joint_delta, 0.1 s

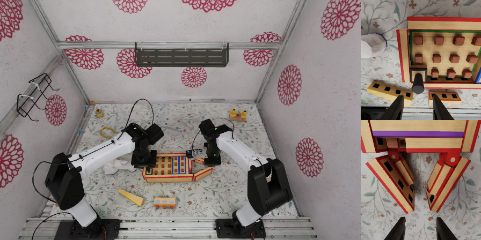R joints 23 91 68 -64 0 -68, 264 -192 101, 6 3 -100, 100 1 6, 42. L joints -42 99 81 -72 1 -43, 230 95 121, 0 0 -100, 2 -100 0, 39. Camera -130 -65 890, 63 1 -77, 0 -100 -1

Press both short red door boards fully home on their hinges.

R489530509483501490500 L500500500500500500499
